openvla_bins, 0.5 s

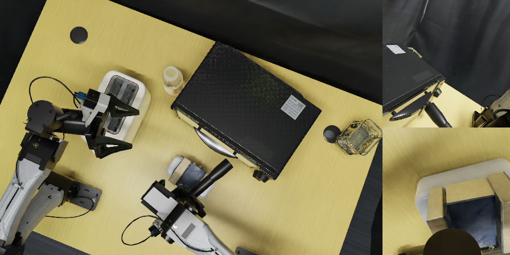R -9 198 1038, 9 -6 99, -65 -76 2, 28. L -139 3 855, 99 12 0, -10 82 -56, 91. Camera 1216, 0 -9 -100

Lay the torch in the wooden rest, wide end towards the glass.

117 131 151 119 135 103 0 128 128 128 128 128 128 255
